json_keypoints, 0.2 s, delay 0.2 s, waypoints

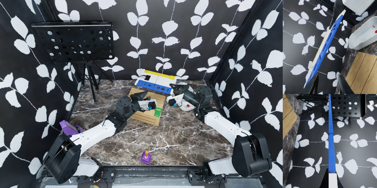R 407 -114 300, 70 72 -2, 3 0 100, 4. L 349 28 284, 75 -65 -7, -38 -35 -86, 33. Camera -120 63 871, 63 0 -78, 1 -100 1
{"right": {"points": [323.0, -199.5, 303.0, 406.3, -113.5, 288.4, 406.9, -113.5, 312.4]}, "left": {"points": [258.9, 106.0, 292.0, 339.3, 18.4, 260.7, 359.5, 36.9, 306.4]}}

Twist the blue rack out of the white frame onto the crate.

{"right": {"points": [323.5, -199.8, 303.7, 406.2, -113.3, 290.5, 406.8, -113.2, 310.5]}, "left": {"points": [259.7, 105.7, 302.1, 334.7, 11.6, 276.6, 355.4, 31.1, 322.4]}}
